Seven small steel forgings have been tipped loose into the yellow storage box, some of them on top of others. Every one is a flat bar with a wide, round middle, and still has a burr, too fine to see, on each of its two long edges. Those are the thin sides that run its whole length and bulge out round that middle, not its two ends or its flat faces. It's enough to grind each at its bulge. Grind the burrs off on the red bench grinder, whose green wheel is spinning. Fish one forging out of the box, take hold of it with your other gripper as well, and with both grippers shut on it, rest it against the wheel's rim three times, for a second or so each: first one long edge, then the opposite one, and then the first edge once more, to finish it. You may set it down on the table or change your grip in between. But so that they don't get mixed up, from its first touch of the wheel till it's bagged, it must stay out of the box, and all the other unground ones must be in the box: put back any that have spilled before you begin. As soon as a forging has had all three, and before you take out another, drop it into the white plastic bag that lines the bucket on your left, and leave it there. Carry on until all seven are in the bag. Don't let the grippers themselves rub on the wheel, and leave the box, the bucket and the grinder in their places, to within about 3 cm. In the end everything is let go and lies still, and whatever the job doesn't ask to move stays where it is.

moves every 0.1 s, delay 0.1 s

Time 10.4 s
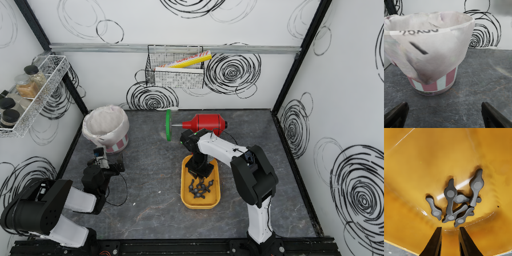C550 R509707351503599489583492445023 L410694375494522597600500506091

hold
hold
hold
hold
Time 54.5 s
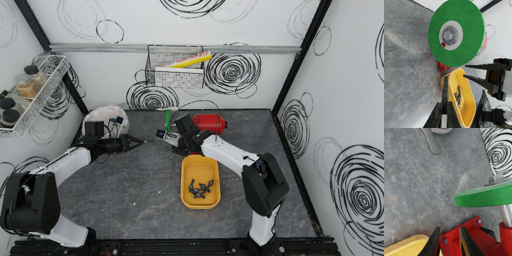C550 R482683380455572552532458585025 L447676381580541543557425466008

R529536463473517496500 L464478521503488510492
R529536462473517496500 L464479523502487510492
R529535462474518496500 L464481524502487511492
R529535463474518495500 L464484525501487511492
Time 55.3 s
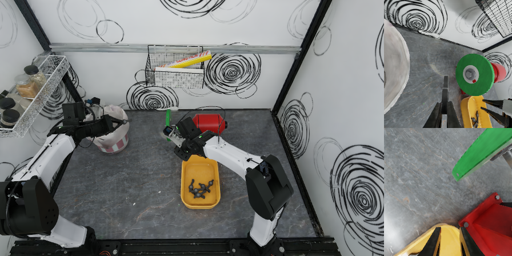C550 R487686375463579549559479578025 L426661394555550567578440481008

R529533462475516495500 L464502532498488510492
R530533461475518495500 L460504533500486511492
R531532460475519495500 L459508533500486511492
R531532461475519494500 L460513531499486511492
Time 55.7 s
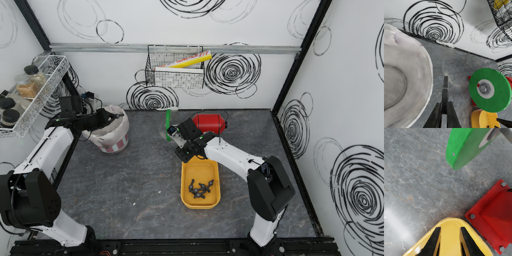C550 R490687373466581547570488570025 L417660402541555573585447493008

R532532460475520494500 L459517532499486511492
R533532459474522494500 L459519531500486511492
R532532460476519493500 L466516526501489509492
R532531459475520494500 L473511522502492507492
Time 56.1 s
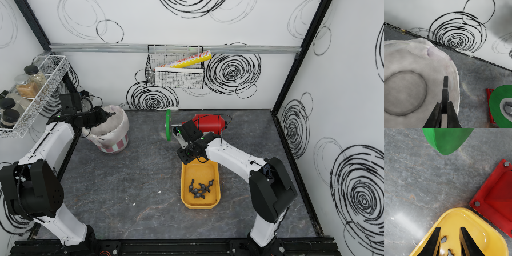C550 R493689371471584545582498558025 L406666409524561576590456508008

R534531458474523494500 L480505519503494506492
R536531456473526494500 L486501516503497504519
R538531455473528493500 L490499514503499503519
R539531454474529493500 L493500512503500502516
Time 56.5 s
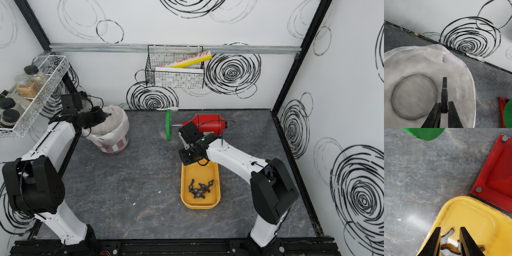C550 R495690368475587542590506543025 L402668411516562577591461514011

R540531453474529492500 L494502510
R540530453474530492500 L495504509
R539528454475530492500 L495505509
R540528454475531491500 L496505507
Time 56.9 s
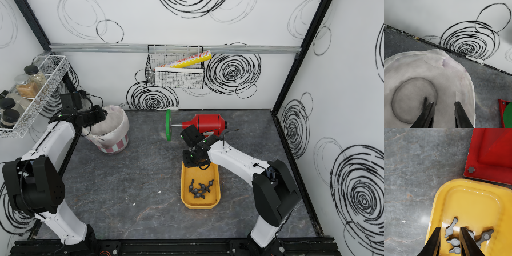C550 R500693364482591537598514514025 L401667413515561578591461513026

R541527453475531491500 L497502505
R541527452476531490500 L499499502
R542526452476531490500 L501497501
R543525452477531489500 L501499501
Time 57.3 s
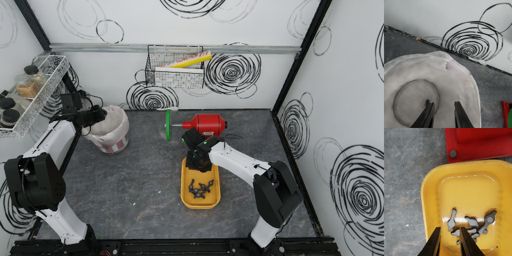C550 R504695361487594532598517489025 L400668414514561578591462513026

R542524452478531489500
R539522456479523488500
R537522457480521488500
R536522459481519488500
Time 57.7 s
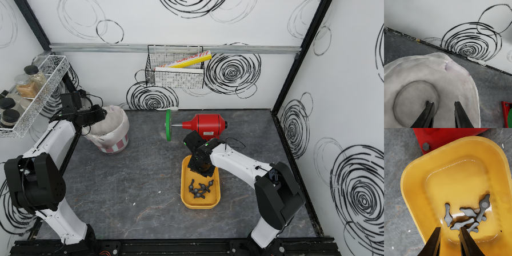C550 R509698357494596527591517461025 L400668414514560578592462512026

R536523458481518488500
R534520460482513488500
R532520463483509488500
R531521464483507488500
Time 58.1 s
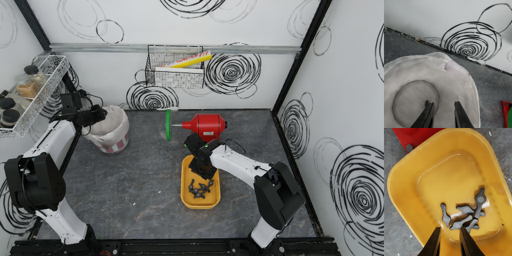C550 R511700356497597525585516449025 L400668414515560578592462512026

R531523464483506488500
R531522465484505488500
R529521466484504488500
R528520467485504488500
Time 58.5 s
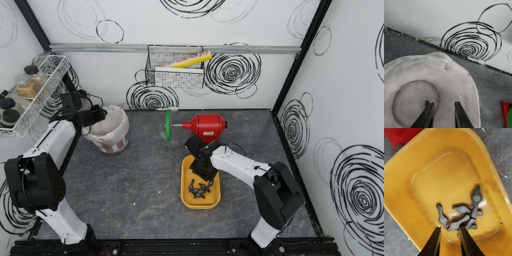C550 R512701355498597523583514446025 L400668414515560578592462512026

R527518468485503489500
R527518467485503488500
R527517467484502489500
R527517467484502488500
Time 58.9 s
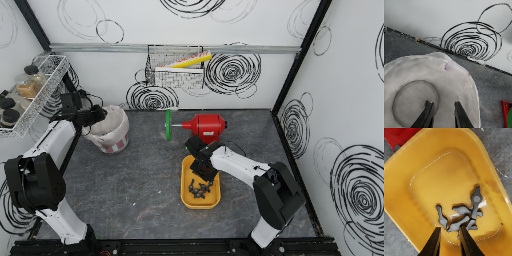C550 R512702355498597523582515445025 L400668414515560578592462512026

R527517467484502488500
R524515469485502489500
R522512472487501490500
R518509477489501492500
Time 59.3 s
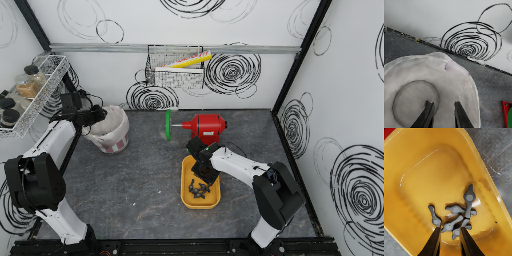C550 R514704353501598520582511444025 L400668414515560578592462512026

R515506481491500493500
R511504486493500495500
R508502490495500496500
R505501493497500498500
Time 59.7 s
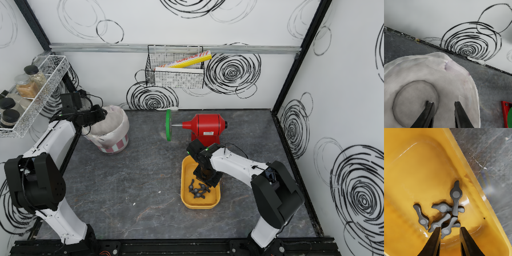C550 R518706348506599513582502443025 L400668414515560578592462512026

R502500496
hold
hold
hold
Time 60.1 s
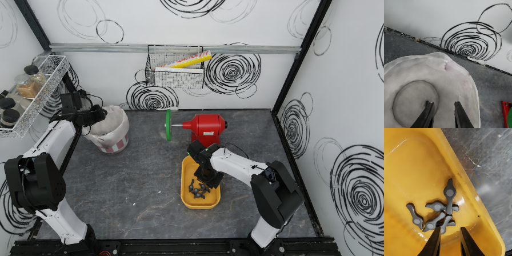C550 R519706347508599510582499442025 L400668414515560578592462512026

hold
hold
hold
hold
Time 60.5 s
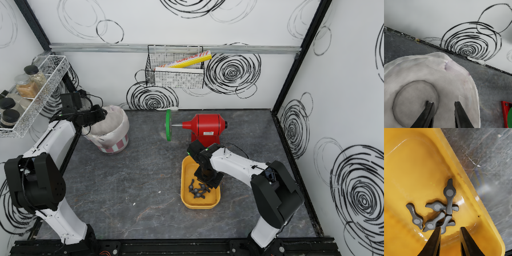C550 R519706347508599510582499442025 L400668414515560578592462512026

hold
hold
hold
hold
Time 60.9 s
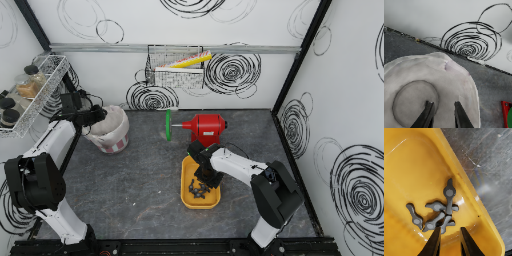C550 R519707347508599510582499442025 L400668414515560578592462512026

hold
hold
hold
hold
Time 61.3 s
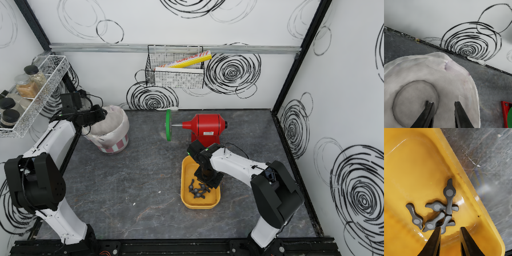C550 R519707347508599510582499442025 L400668414515560578592462512026

hold
hold
hold
hold
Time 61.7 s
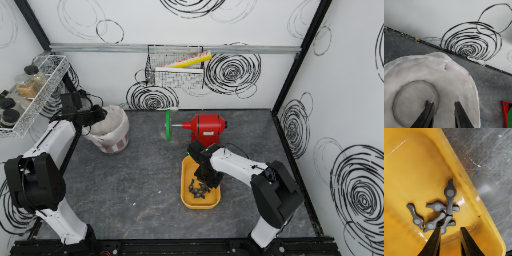C550 R519707347508599511582499442025 L400668414515560578592462512026

hold
hold
hold
hold
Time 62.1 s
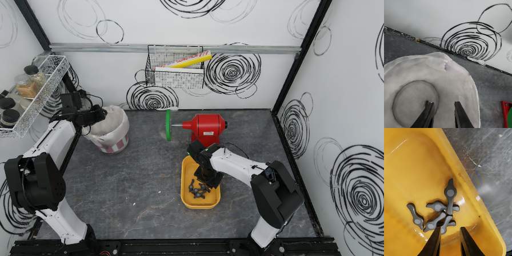C550 R519707347508599510582500442025 L400668414515560578592462512026

hold
hold
hold
hold
